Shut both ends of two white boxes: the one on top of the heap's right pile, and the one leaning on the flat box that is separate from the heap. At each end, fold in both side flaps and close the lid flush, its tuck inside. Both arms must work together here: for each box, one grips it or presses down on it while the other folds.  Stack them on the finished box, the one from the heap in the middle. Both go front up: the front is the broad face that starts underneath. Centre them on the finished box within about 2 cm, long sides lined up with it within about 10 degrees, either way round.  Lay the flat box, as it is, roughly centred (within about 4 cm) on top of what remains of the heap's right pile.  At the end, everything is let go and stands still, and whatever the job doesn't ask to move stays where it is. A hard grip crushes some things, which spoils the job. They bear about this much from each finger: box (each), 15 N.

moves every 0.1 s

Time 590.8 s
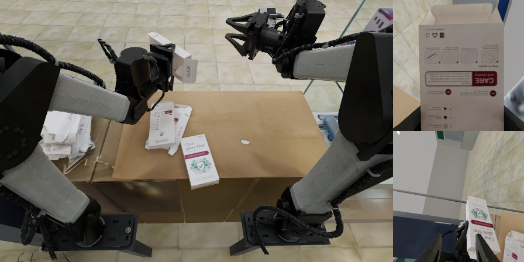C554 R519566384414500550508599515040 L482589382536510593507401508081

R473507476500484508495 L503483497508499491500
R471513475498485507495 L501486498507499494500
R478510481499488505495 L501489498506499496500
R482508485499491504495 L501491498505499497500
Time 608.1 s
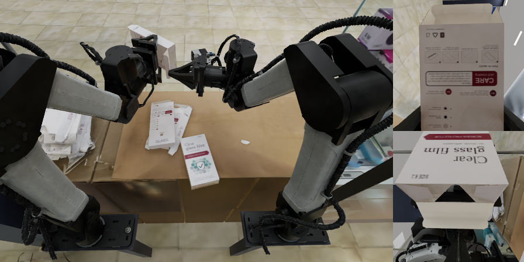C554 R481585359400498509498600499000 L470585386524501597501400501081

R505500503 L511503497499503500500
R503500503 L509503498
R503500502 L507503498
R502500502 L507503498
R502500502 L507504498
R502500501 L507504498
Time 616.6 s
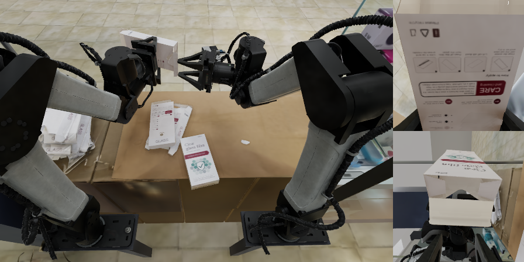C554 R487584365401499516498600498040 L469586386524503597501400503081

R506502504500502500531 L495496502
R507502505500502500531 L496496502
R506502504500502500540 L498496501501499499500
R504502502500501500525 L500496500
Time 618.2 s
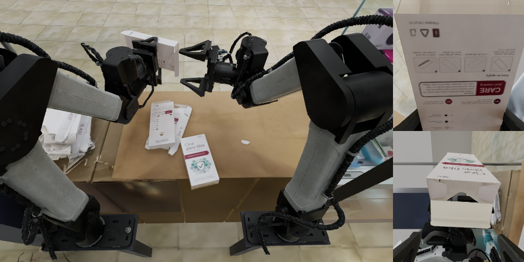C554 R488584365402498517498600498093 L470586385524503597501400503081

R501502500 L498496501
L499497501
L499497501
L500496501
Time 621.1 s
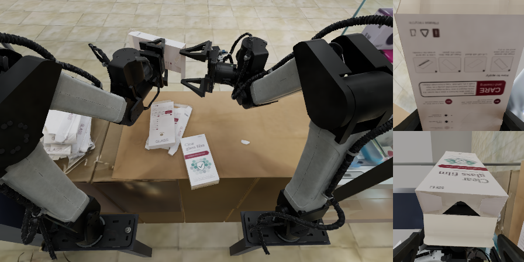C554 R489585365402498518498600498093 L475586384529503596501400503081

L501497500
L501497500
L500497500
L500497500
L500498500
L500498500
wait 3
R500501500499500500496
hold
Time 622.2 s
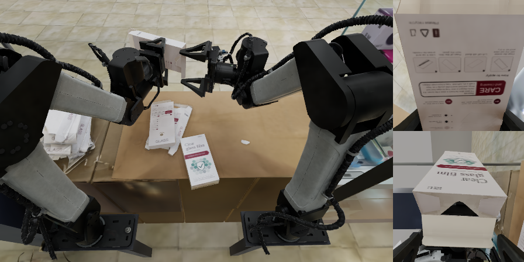C554 R489585365402498518498600498092 L476586384529503596501400503081

hold
hold
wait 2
R500501500500500500495
R500501500500500500495
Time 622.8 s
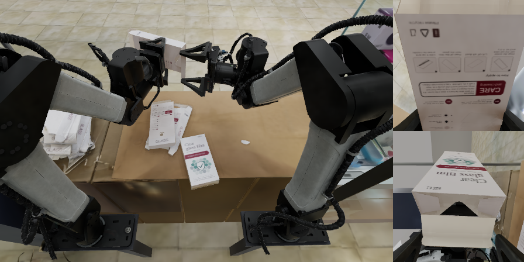C554 R489585365402498518498600498087 L475586384529503596501400502081

R500501500500500500495
hold
R500501500500500500495
R500501500499500500495
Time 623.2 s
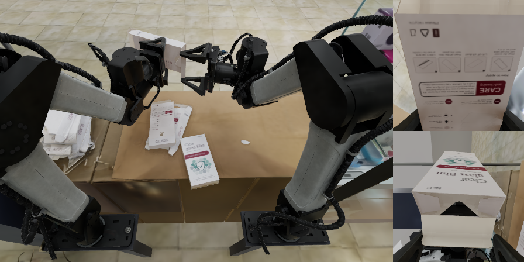C554 R489585365402498518498600499082 L476586384529503596501400502081

R500501500499500500495
hold
R499501500499500500495
R500501500499500500495
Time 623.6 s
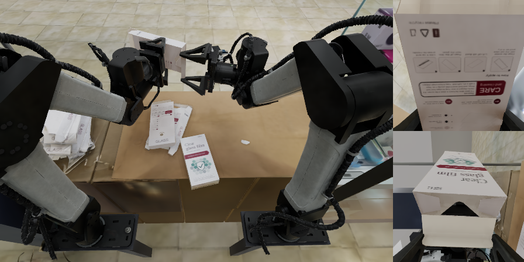C554 R489584365402498518498600499079 L476586384529503596501400502081

R500501500499500500509
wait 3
L496500501
R499501500 L493500502500499500500
R500501501 L491500503500498500500
R501501501 L491500503
R502502502 L490500504500498500500
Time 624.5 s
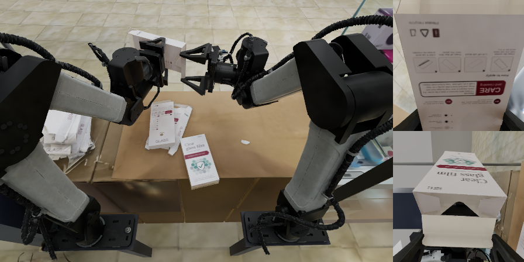C554 R489584365402498518498600499079 L476586384529503596501400502081

R504502503 L488500504
R506502505499501500500 L488500504500497500500
R508502507499502500500 L488500504500497500500
R508502507 L488500504500496499500
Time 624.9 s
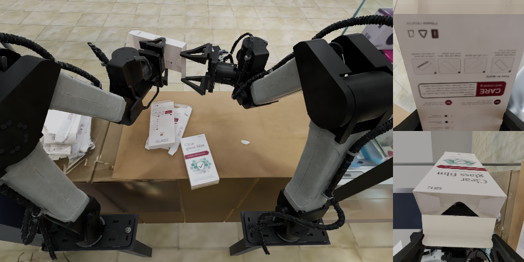C554 R489584365402498518498600498079 L476586384530503595502400502081

R510503508 L488500504500496499500
R511503509500503500500 L488500504500496499500
R512503510500504500500 L488500504500496499500
R514503511500505500500 L488500504500496499500
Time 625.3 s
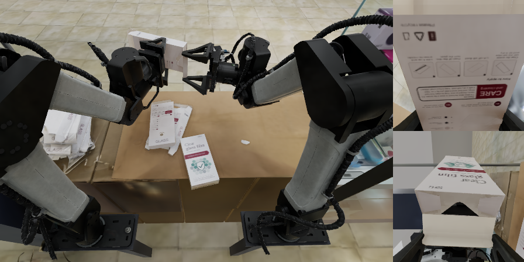C554 R490584366402498518498600498079 L476586384531502595502400502081

R512503511499504499500 L489500504500496499500
R511503510499504499500 L489500504500496499500
R509504509499503499500 L490500503500496499500
R507504507 L492500503500496499500
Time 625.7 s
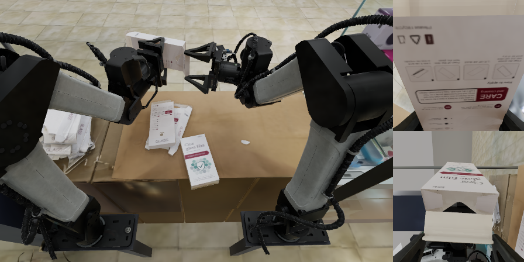C554 R492584367402498521497600498080 L475586384531502595501400502081

R506503505 L493500502500496500500
R506503505 L494500502500497500500
R504503504 L495500502500497500500
R503503502 L496500502
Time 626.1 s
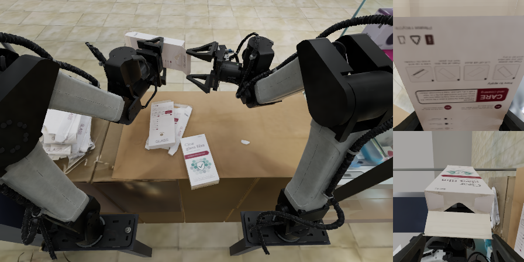C554 R493584368403498522497600498080 L474586384530502595501400502081

R501503501 L496500501
R500503501 L497500501
R499502500 L497500501
R499502499 L498500501
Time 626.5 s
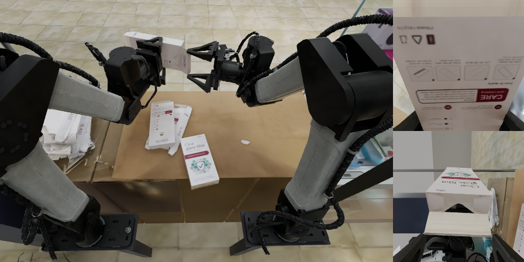C554 R493585369403498523498600498080 L473586384528502596501400502081

R500502499
R500502499
R500502498
R499501498
R499501498
R499501498
R499501498
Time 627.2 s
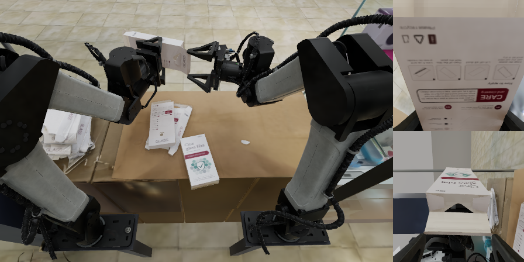C554 R493585369403499523498600498080 L473586384528502596501400502081

R499501498500500500515
R499501498500500500515
R499500498500500500509 L506501498
R498498498 L521505493499509500500
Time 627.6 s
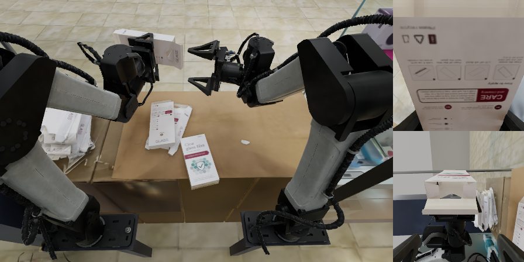C554 R494586369403500523499600496093 L467584387519501598500400501081

R497496498 L523506493498510501500
R498496498 L521506493498509501500
R498496499 L516506494498508501500
R499496499 L511506496498506501500
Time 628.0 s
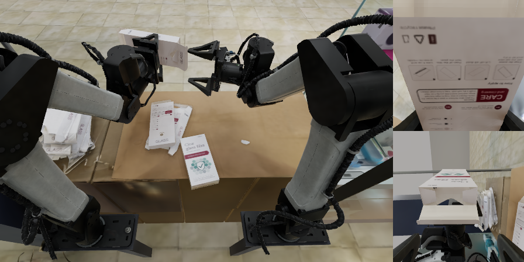C554 R494586369403500523499600496093 L471584386524500597500400500081

R499496500 L506506497498504501500
R499496500 L503506498
R500496500 L501506499
R500496500 L500506499
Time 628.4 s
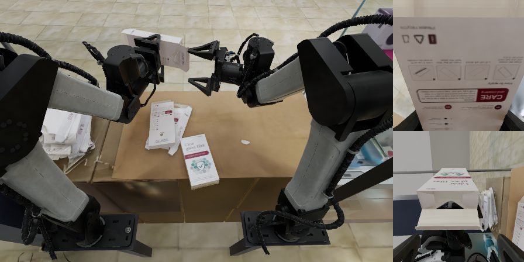C554 R494586369403500523499600496093 L472584385527500596500400500081

R500496500 L499506499
R500496500 L498506499
R500497500 L498506499
R500497500 L499506499
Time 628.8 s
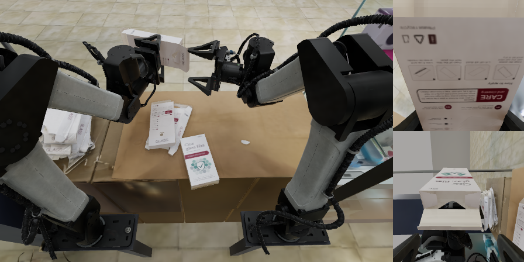C554 R494586369403499523498600497093 L472584385527501596500400501081

R500498500 L499505499
L499504500
L499502500
hold
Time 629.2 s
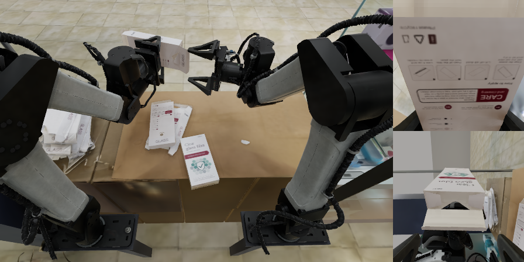C554 R494586369403499523498600497093 L472585385527502596501400502081

hold
R502499501 L495500501500498500500
R504499503500501501500 L491500503
R506499504500502500495 L487500504500496500500
R507500505500502500495 L486500504500496500500
R506501504499502500495 L486500504500496500500
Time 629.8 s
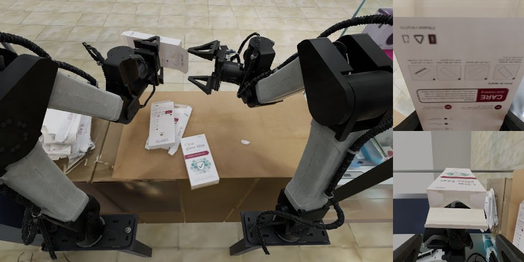C554 R494585369403499523498600498089 L471586385526502596501400502081

R508501505499502500495 L489500503500497500500
R510502506499503500495 L493500502
R510502506499503500495 L495500502
R510502507499503500495 L497500501
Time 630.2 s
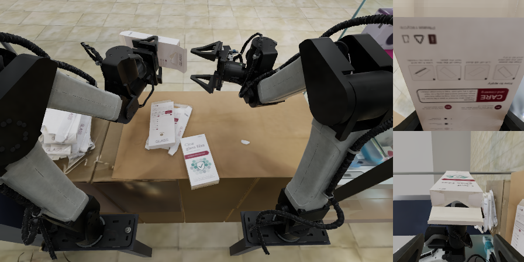C554 R496586370403499525498600498084 L470586385525502597501400502081

R510501507499503500495 L499500500500499500500
R509501506499502500495
R507501505499502500495
R505501503499501500495
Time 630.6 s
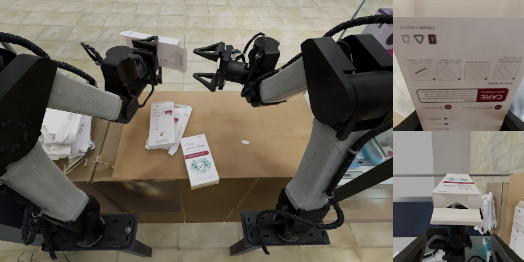C554 R498586371404499527498600498077 L470586385525502597501400502081

R503501503499501500495
R503501503499501500495
R503501503499501500495
R503501503499501500495
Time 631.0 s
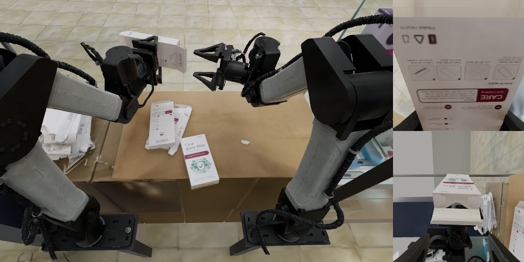C554 R498586372404499527498600498069 L470586385525502597501400502081

R502501502499500500495
R501501501499500500495
R500501501499500500495
R500501501499500500495
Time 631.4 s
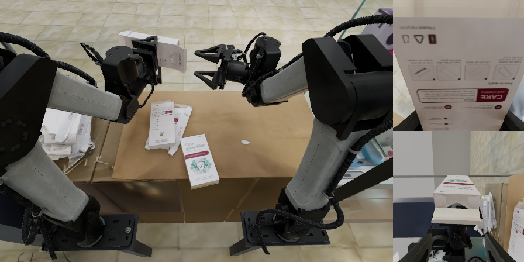C554 R499586372404499528498600498063 L470586385524502597501400502081

R500501501499500500495
R500501501499500500495
R500501501499500500495
R500501501499500500495
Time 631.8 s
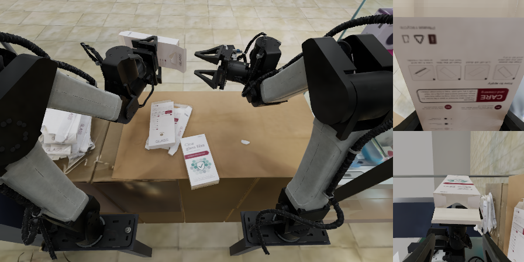C554 R499586372404499528498600498056 L470586385524502597501400502081

R500501501499500500495
R500501501500500500495
R500501501500500500495
R500501501500500500495
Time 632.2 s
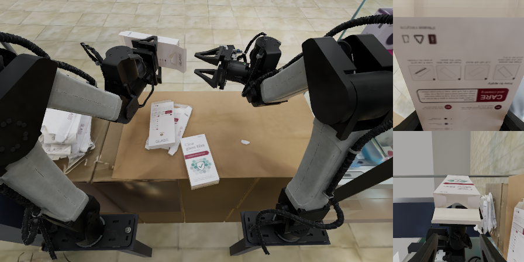C554 R499586372404499528498600498050 L470586385524502597501400502081

R500501501500500500495
R499501501500500500495
R499501501500500500495
R500500501500500500495
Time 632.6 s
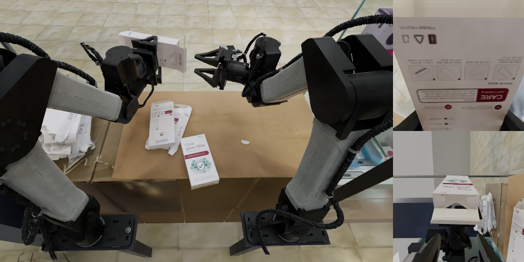C554 R499586372404499528498600497043 L470586385524502597501400502081

R499499500500500500495
R500499500500500500495
R500499500500500500495
R499499500500500500495
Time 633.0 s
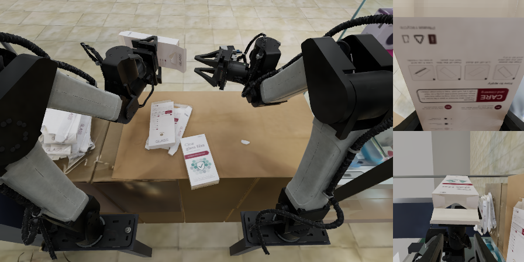C554 R499586372404499528498600497036 L470586385524502597501400502081

R500499500500500500495
R500499500500500500495
R500499500500500500495
R500499500500500500495
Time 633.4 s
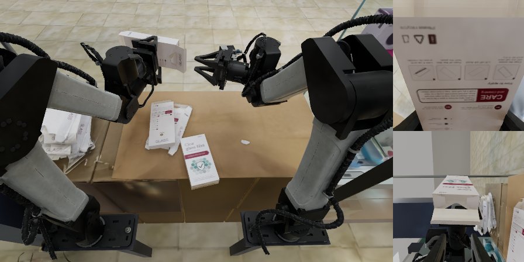C554 R499586372404499528498600497030 L470586385524502597501400502081

R500499500500500500495
R500500500500500500495
R499500500500500500495
R500500500500500500495
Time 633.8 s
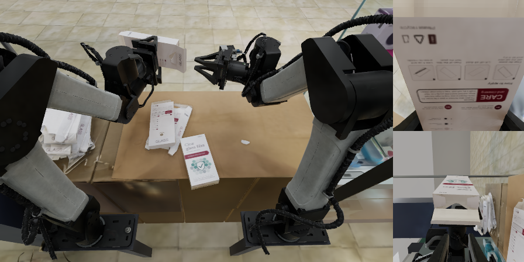C554 R499586372404499528498600498023 L470586385524502597501400502081

R500500500500500500495
R500500499500500500495
R500500500500500500495
R500500499500500500495
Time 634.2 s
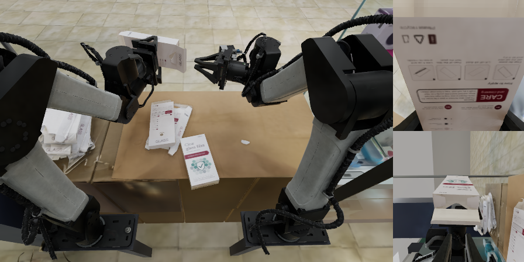C554 R499586372404499528498600498016 L470586385524502597501400502081

R500500500500500500495
R500500499500500500495
R500500499500500500495
R500500499500500500495
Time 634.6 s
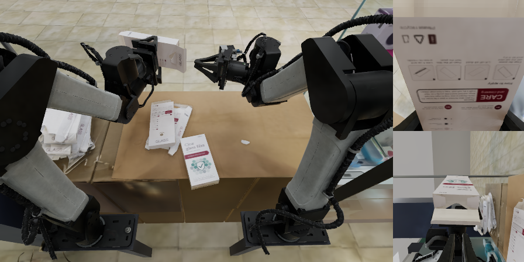C554 R499586372404499528498600498010 L470586385524502597501400502081

R500500499500500500495
R500500499500500500495
hold
hold
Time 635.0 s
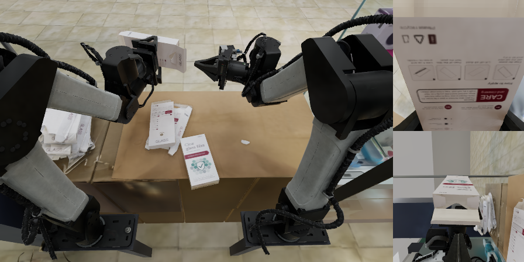C554 R499586372404499528498600498000 L470586385524502597501400502081

R502499495 L504500498501506500500
R504499491 L508500497501511499500
R506498488 L512500495501515499500
R508496485500502500500 L514498494502518498500
R510492484502502500500 L516498493502520498500
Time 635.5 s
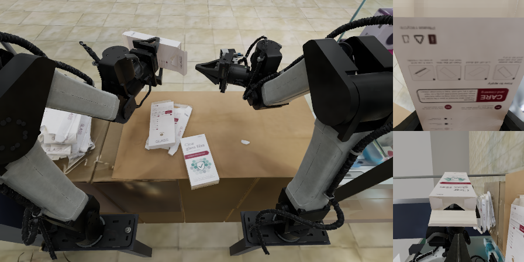C554 R500587370404500529499600495000 L472586384535503594501400503081

R510490483503502500500 L517498492502521498500
R510492484503502500500 L517498492502521497500
R509493484502502499500 L518498492503521497500
R507494488503502499500 L514498495503516497500
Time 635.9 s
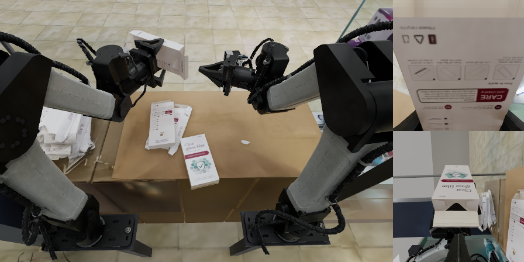C554 R502586366405500530498600496000 L475586382550502587500400502081

R506494489503502499500 L514499496502516497500
R506497489503502499500 L512499497502515497500
R507499489 L511498498502514497500
R507498489 L511496499503514497500
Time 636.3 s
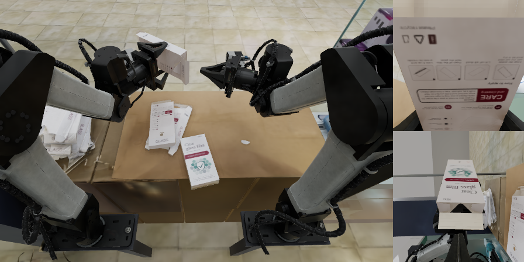C554 R503585363405500531498600496000 L478587380560502580499400504081

R507496489503502499500 L511494500503514497500
R507497488503502499500 L511492500504514497500
R506497490503501499500 L509491502504511497500
R505498494 L506491503504508497500
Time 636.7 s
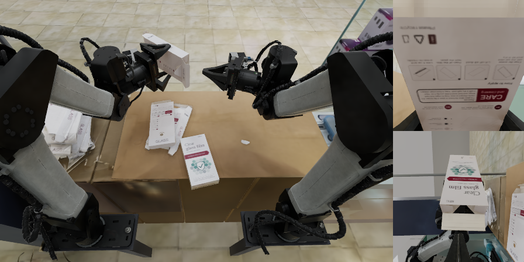C554 R504584361405500532498600497000 L480588379567502574498400504081

R503499496 L504492504504506497500
R502499496 L502492506504504498500
R502499496 L501492507504503498500
R502499496 L500492507504502498500
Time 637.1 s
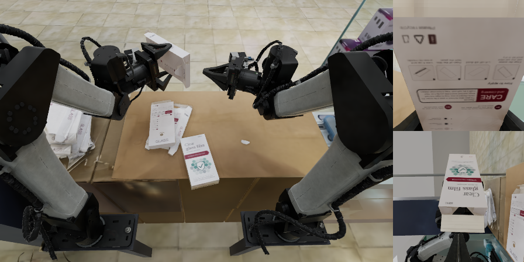C554 R505584361405500532499600497000 L481587379570500571497400503081

R502499496 L500494505503502498500
R502500497 L500496502
L501498501
hold
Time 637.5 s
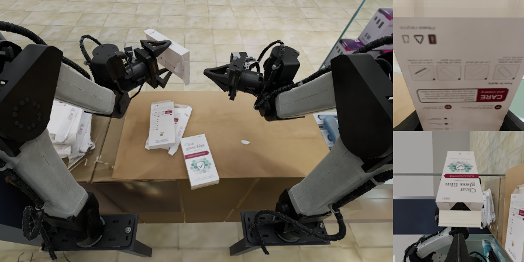C554 R505584360405500532499600499000 L482585380571497570496400500081

hold
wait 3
R494500497499498500500 L496501502499498501500
R489499494499497500500 L494501503
R488499493500496500500 L493501503
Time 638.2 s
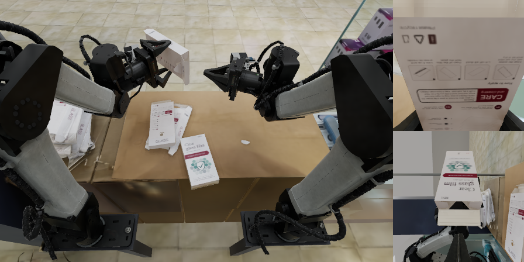C554 R505584360405500532499600498000 L481585380571497571496400500081

R487499492500496500500 L494501502
R487499492500496500500 L497502501
R487499492500496500500 L499502500
R488500493500496500500 L499502500
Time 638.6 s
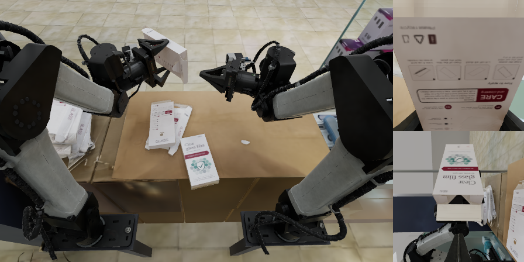C554 R502584358404500529499600498000 L480585381570497571495400500081

R488500493500496500500 L500502500
R488500493500496500500 L501502499
R489500493500496500500 L501502499
R492500495
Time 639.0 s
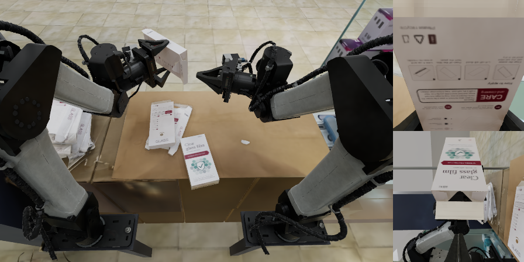C554 R500584357404500527500600498000 L480586381570497571496400501081

R494500497
R495500497
R495500498
R495500498 L501499499
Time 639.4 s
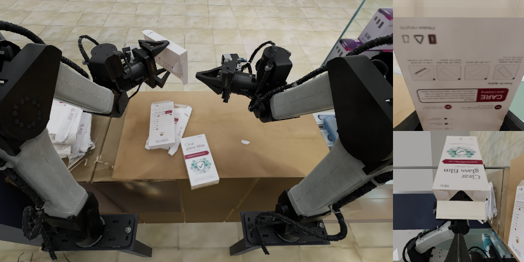C554 R500584356403500526500600498000 L480586381570498571496400502081

R495500498 L501498499
R497500499 L501497499
L501497499
L501497499
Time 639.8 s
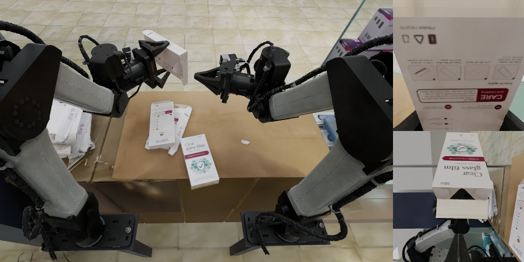C554 R499584356403500525500600498000 L480587381570499571497400502081

L500497499
L500497499
L500497499
L500497499
L500497499
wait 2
